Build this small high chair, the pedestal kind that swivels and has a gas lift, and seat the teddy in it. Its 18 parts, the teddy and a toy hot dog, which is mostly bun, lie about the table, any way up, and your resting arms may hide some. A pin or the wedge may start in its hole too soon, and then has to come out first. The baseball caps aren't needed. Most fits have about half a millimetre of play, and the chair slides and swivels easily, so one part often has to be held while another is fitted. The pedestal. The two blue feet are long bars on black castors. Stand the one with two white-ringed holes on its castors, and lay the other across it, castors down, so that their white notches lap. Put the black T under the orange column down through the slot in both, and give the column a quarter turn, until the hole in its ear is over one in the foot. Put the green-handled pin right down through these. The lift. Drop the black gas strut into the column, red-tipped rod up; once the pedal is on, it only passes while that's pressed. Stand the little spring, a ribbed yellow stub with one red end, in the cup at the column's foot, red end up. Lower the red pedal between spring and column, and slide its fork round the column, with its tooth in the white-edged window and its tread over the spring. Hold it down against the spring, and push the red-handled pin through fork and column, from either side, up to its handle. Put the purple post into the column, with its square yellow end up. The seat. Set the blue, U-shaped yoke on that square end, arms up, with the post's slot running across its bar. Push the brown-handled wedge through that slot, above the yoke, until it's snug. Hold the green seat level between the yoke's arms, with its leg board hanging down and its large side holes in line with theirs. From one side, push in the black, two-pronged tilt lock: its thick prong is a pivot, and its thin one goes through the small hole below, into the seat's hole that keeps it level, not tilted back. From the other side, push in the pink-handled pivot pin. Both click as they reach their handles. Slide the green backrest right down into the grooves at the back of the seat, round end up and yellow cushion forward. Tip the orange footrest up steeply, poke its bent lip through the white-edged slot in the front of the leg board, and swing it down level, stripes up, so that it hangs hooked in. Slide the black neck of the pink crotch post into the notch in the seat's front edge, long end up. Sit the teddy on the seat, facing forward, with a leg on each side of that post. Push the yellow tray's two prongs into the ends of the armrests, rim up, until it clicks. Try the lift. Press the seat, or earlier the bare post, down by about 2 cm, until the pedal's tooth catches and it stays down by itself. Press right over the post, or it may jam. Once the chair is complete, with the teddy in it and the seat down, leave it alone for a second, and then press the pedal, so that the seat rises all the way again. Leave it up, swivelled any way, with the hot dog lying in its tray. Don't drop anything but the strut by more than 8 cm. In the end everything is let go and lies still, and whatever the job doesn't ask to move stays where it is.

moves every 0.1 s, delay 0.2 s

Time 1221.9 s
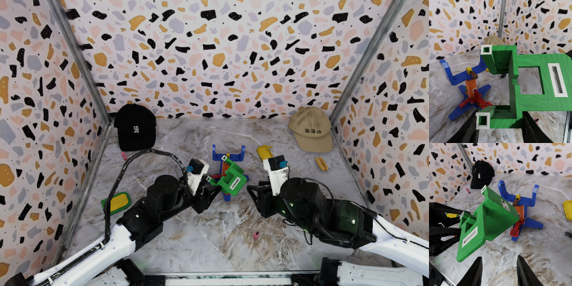C549 R530644341452551572587516547037 L504652346576526559564483425046

R509522511499483471500
R509522511498482472500
R510523512497481473500
R511524512496479474500
R512525513494478475500
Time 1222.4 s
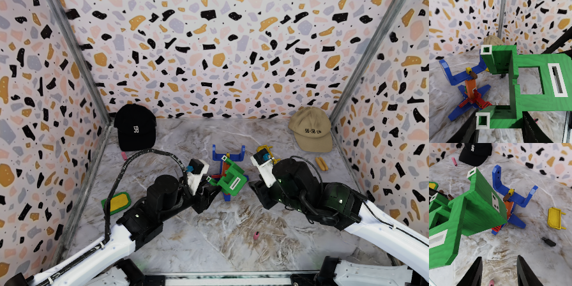C549 R534650349460566564577487562037 L504652346576526559564482425046

R512525514493476477500
R513526515492475479500
R514527514491473481500
R516529515490472484500
R518529516489470486500
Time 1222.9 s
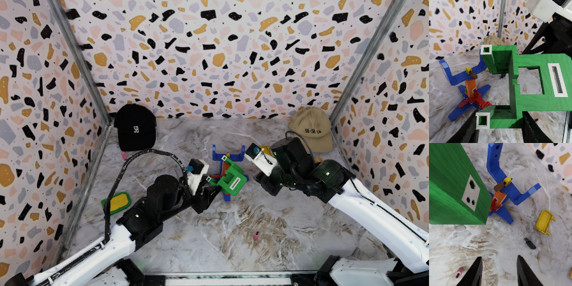C549 R539657358465578552559475577037 L504652346576526559564482425046

R520529517489470490500
R520529516489470494500
R514524507490474497500
R514523505491475501500
R515522506491476503500
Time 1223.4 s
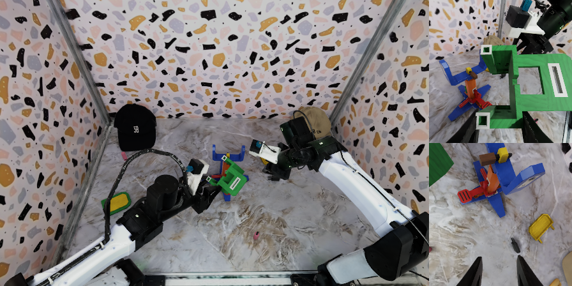C549 R549666371463586535533477592037 L504652346576526559564482425046

R518523509491477505500
R522526510491480507500
R521527507492480509500
R521527506492481511500
R511519499493485510500
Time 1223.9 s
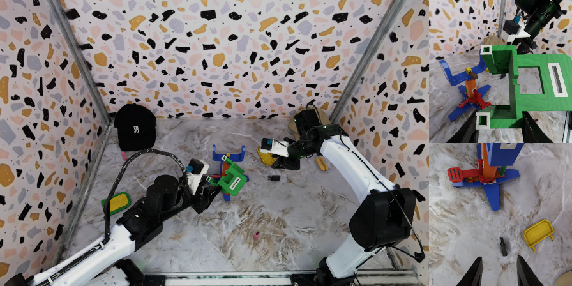C549 R559674380454586523513481597037 L504652346576526559564482425046

R511520497493487511500
R513522496493488512500
R518527501492489514500
R514524497492492512500
R511527493491494512500
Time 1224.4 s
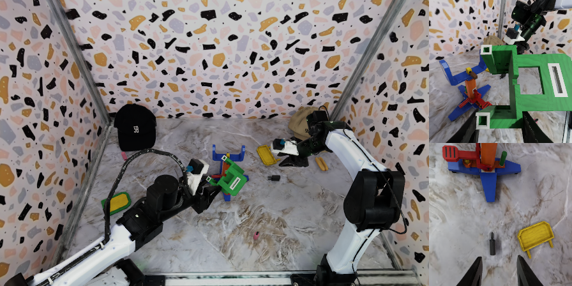C549 R569682387443581516502481598037 L504652346576526559564482425046

R508527491490494513500
R508531492489495514500
R508529491488497513500
R504524487487498511500
R498517485488498510500
